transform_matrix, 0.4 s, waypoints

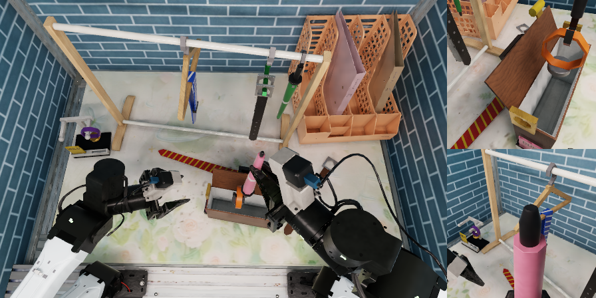R 203 -75 477, 75 63 -19, 64 -77 0, 14. L 223 86 255, 30 -84 -45, -95 -32 -3, 59. Camera 53 -17 922, 38 0 -92, 1 -100 0
right matrix: 0.151 0.640 0.753 0.203 0.121 -0.768 0.629 -0.075 0.981 -0.004 -0.193 0.477; gripper: 0.014
left matrix: 0.122 -0.946 0.300 0.223 -0.429 -0.323 -0.843 0.086 0.895 -0.026 -0.446 0.255; gripper: 0.059

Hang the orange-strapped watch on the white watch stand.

right matrix: 0.054 0.911 0.409 0.192 0.181 -0.412 0.893 -0.039 0.982 0.026 -0.187 0.491; gripper: 0.000
left matrix: 0.117 -0.871 0.478 0.169 -0.188 -0.492 -0.850 0.053 0.975 0.010 -0.221 0.256; gripper: 0.076
